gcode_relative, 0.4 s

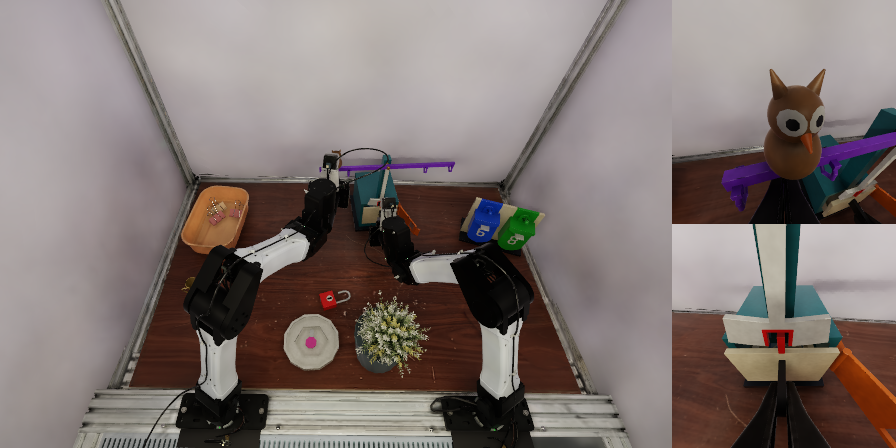R 500 -87 92, 93 9 -37, 10 -100 0, 7. L 521 58 257, 98 -16 -9, -16 -99 0, 0. Camera -147 63 894, 62 -1 -79, 0 -100 2

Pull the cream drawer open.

T1 G91 G1 X-0.2 Y0.1 Z-0.1 A0.1 B-0.1 C-0.1 S2.5
